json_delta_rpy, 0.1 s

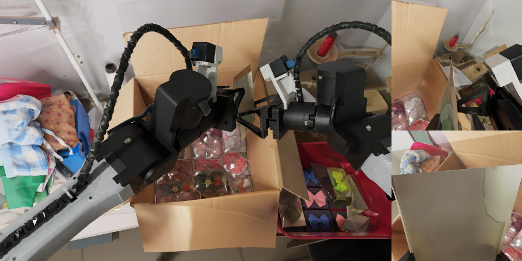R 361 -80 464, 38 80 -46, 68 -58 -45, 69. L 364 -40 531, 70 -61 -36, -45 -78 44, 30. Camera 57 29 965, 46 1 -89, 0 -100 -1

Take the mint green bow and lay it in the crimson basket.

{"right": {"position": {"x": -2.3, "y": -8.5, "z": 1.3}, "rotation": {"roll": -0.9, "pitch": 0.9, "yaw": -0.5}, "grip": 0.56}, "left": {"position": {"x": -14.9, "y": 19.5, "z": 2.0}, "rotation": {"roll": -1.5, "pitch": 3.7, "yaw": 4.2}, "grip": 0.53}}
